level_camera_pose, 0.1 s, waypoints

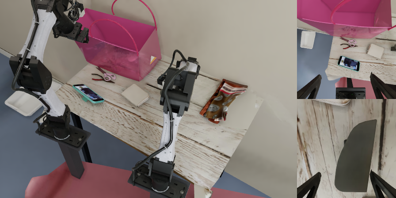R 127 1007 859, -22 97 12, 55 3 83, 91. L -291 741 983, 20 88 44, 92 -1 -40, 92. Camera 1064, 1 75 66, 100 -1 0
R532752465478597512555503583091 L427685496520588544592499460092

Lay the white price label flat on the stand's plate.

R534739461482597514566502575091
